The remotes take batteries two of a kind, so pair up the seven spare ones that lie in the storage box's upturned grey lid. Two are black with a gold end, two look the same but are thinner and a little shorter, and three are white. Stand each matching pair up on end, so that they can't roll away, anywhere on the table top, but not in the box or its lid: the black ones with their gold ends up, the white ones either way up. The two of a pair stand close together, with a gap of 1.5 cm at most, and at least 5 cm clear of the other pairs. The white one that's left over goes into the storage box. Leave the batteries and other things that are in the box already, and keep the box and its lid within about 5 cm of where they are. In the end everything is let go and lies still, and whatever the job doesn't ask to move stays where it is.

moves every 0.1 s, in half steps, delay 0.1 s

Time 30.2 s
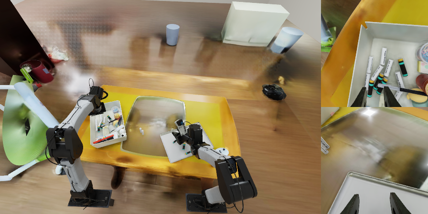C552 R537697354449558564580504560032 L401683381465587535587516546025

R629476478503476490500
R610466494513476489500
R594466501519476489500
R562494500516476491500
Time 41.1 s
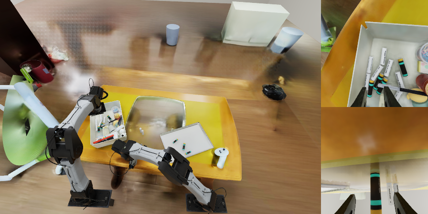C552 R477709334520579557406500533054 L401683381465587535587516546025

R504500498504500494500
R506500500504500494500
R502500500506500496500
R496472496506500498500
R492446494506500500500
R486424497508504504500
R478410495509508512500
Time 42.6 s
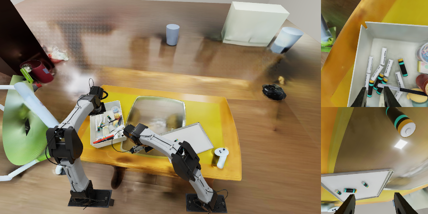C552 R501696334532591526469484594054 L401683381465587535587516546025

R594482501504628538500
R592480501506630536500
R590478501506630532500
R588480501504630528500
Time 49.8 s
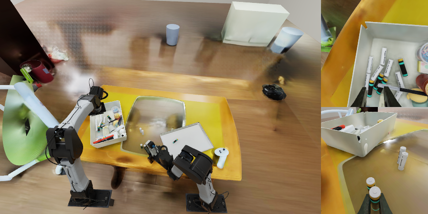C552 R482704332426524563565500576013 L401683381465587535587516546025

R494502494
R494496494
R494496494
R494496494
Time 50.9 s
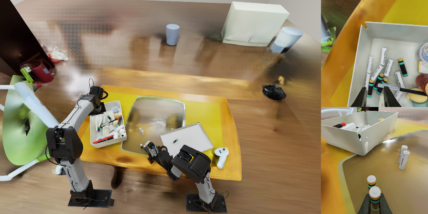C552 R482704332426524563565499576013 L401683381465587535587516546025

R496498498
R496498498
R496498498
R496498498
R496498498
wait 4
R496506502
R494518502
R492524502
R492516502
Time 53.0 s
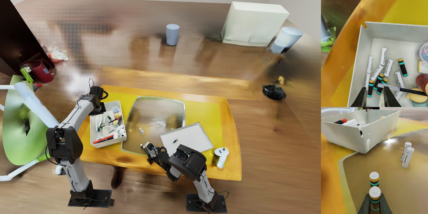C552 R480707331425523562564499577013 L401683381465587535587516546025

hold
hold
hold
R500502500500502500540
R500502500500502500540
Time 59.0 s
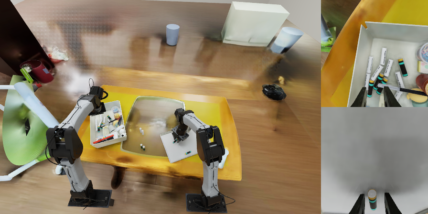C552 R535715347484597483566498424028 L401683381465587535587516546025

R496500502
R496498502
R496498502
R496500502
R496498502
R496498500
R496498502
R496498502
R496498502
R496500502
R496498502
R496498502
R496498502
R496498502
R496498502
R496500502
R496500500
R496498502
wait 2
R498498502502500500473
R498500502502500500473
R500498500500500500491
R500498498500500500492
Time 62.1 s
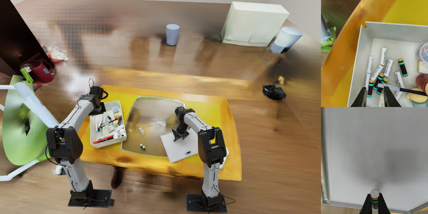C552 R534708351480598495569510429010 L401683381465587535587516546025

R465424560578440501491
R463448560576436494491
R466474562573440484491
R468484564575442480491
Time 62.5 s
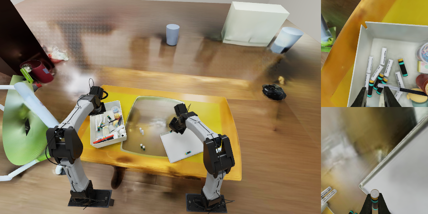C552 R526700365472591532584539463010 L401683381465587535587516546025

R468480568579446475491
R468472570582450471491
R466468574584456467491
R464476572582460463491
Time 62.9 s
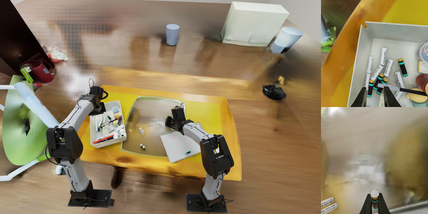C552 R518696380465568565591541506010 L401683381465587535587516546025

R464500572578468459491
R466530570574474456491
R473550556564482458491
R481558545554488461491
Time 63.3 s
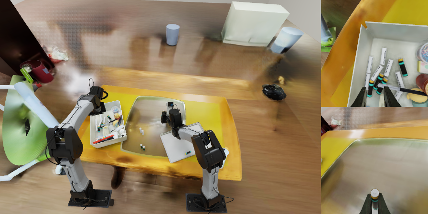C552 R510693394460535585592520535010 L401683381465587535587516546025

R491562525538494468491
R495560512527498474491
R496548506515500481491
R498544502507502486491
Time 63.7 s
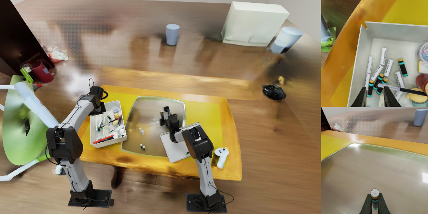C552 R508703397461524589592503540010 L401683381465587535587516546025

R500532502504502492491
R500520502504502494491
R498508504504502496491
hold
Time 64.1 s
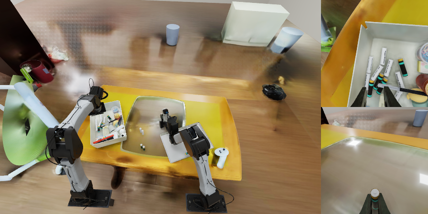C552 R509708397461524589592501540010 L401683381465587535587516546025

hold
hold
hold
hold
hold
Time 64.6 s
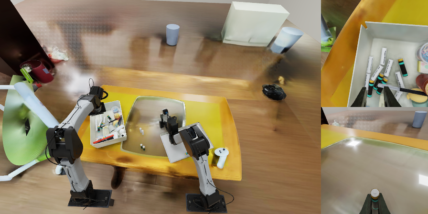C552 R508708397462524589592500540010 L401683381465587535587516546025

hold
hold
hold
hold
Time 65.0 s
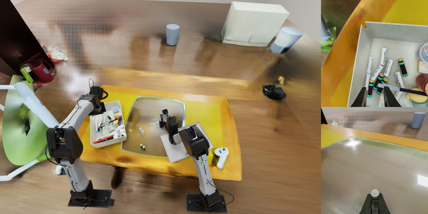C552 R508708398462523590592499539010 L401683381465587535587516546025

hold
R500500500500500500540
R500500500500500500540
R500500500500500500532
R500496500500500500507
R500494500
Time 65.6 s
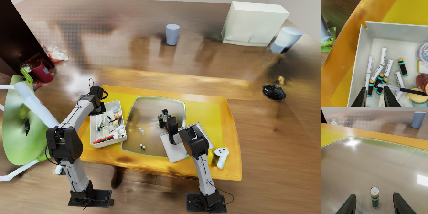C552 R508709398462524590592499539054 L401683381465587535587516546025

R500494500
R498494500
R500494500
R502472496
R502450492
R503424488502500500500
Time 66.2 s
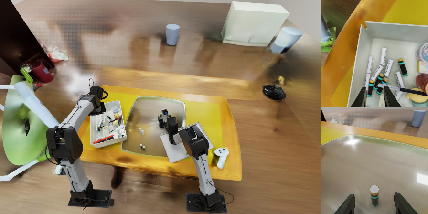C552 R509711397463528589592499539054 L401683381465587535587516546025

R505394488506498500500
R518380465500494474500
R532384438493490448500
R549402415492482430500
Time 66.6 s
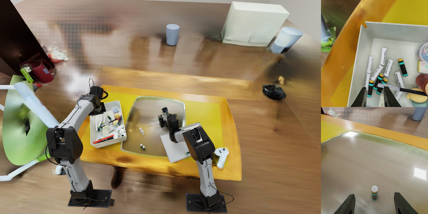C552 R511702391466542584590490542054 L401683381465587535587516546025

R557418405493474422500
R562452396489468418500
R564476394485462417500
R564482394481456419500
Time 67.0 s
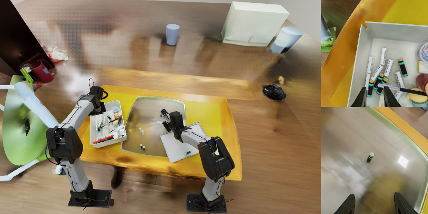C552 R521696374477567571572463558054 L401683381465587535587516546025

R562480396479450423500
R562478400478444429500
R559474406478440433500
R557468413476436439468
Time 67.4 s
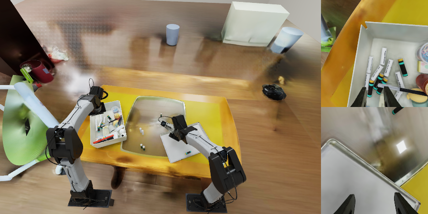C552 R533700353494588546535458584054 L401683381465587535587516546025

R555464417475432443468
R553466419471430450485
R553472419467428454500
R548484429470432464500
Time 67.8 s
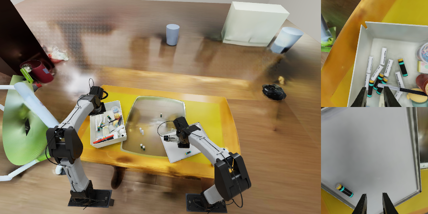C552 R544699335511597522493479598023 L401683381465587535587516546025

R541492440472436472500
R529508456477448479500
R524522467479458483500
R517536475485474489500
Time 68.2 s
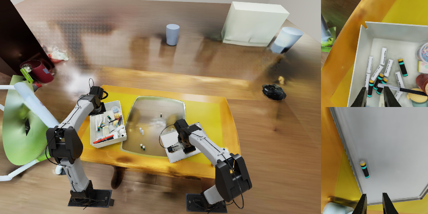C552 R548699328519597513465494593023 L401683381465587535587516546025

R513546477488484493500
R509542479492492494500
R507530484496496498500
R505520486
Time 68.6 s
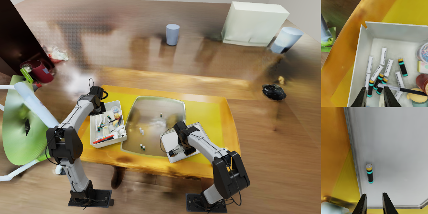C552 R550705327521597510459499591023 L401683381465587535587516546025

R505514486
R505512486
R505510486
R505510488
R505510488
R505510488
R505510488
R505510488
R505510488
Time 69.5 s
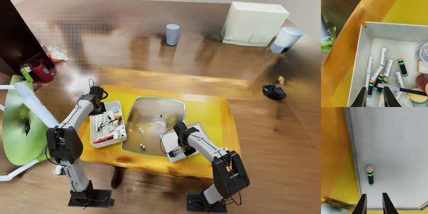C552 R550706326521597510458500591023 L401683381465587535587516546025

R503506490
R502502494
hold
hold
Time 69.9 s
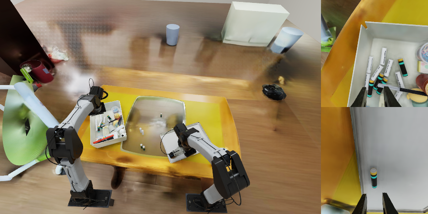C552 R550707325522597509458501591023 L401683381465587535587516546025

R500518500
R498550502
R500562498
R505546490492500498500
R504520492494500498500
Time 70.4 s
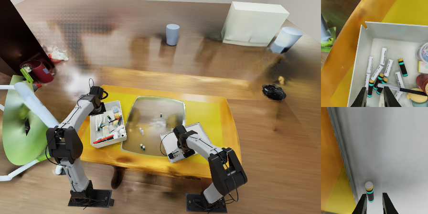C552 R550714325522597509458501591023 L401683381465587535587516546025

hold
hold
hold
R500502500500500500477
R500502500500500500477
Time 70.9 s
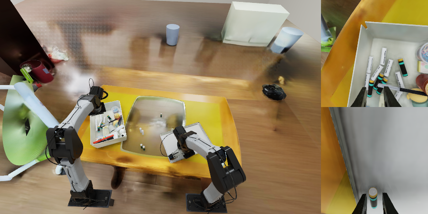C552 R550715325522597509458501591010 L401683381465587535587516546025

R500500500500500500492
R500500500500500500492
R500500500500500500492
R498474506502500502492
R495448512504502502492
R491428519515510509492
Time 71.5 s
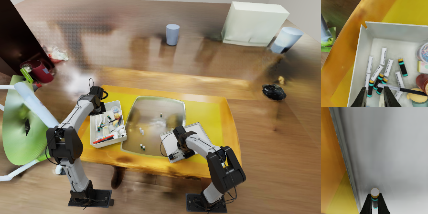C552 R551714324523597506458504591010 L401683381465587535587516546025

R486416531529520518492
R471406552546540531492
R456402575554556541492
R442420598557566553492
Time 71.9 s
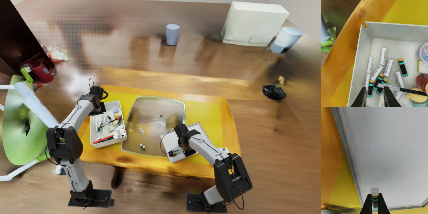C552 R548703330516596521470484594010 L401683381465587535587516546025

R434436606556570561492
R432452602548570567492
R432460600542568572492
R432470598535564576492
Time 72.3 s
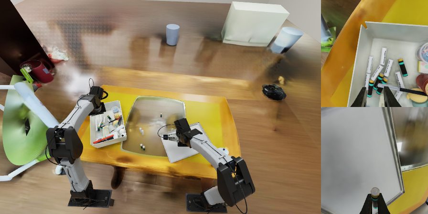C552 R537695350497586552510449585010 L401683381465587535587516546025

R433480594529560578492
R431482594525554585492
R431482594523550587492
R431486592519542591492
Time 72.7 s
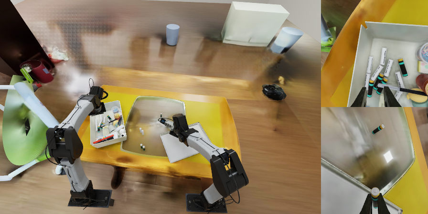C552 R525691369482566573554444563010 L401683381465587535587516546025

R431488594517538593492
R431498596518530597492
R430504598516524599492
R446524571511516586492
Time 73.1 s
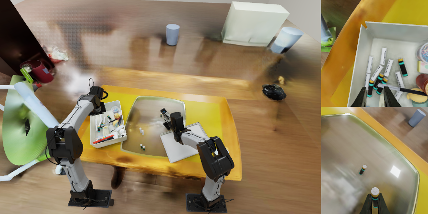C552 R515692387470540587584468544010 L401683381465587535587516546025

R462538542506510574492
R479542519503504554492
R486548507498502538492
R492548500495500522492
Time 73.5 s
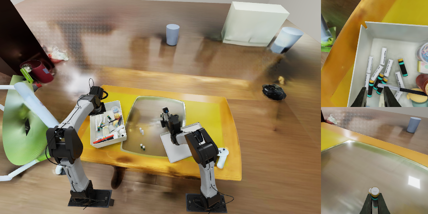C552 R511698392465524590592492538010 L401683381465587535587516546025

R494546496493498514492
R496534496495498510492
R496522496496498508492
R496512498498498506492
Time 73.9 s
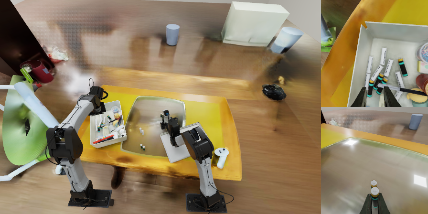C552 R511704392464524590592496538010 L401683381465587535587516546025

R496506498
R494504498
R494502498
R496502498
